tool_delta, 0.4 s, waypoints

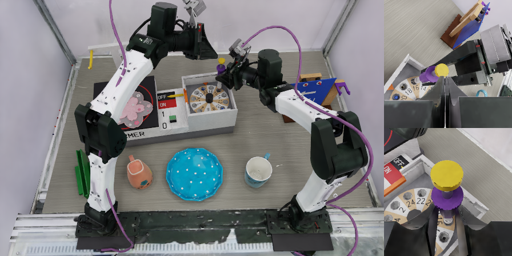R 77 726 642, -77 22 60, 61 -2 79, 20. L 46 621 639, 86 35 38, 51 -48 -71, 0. Camera 938, -3 86 51, 100 3 0

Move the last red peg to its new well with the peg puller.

R482502508500498503480 L492489511502498498500
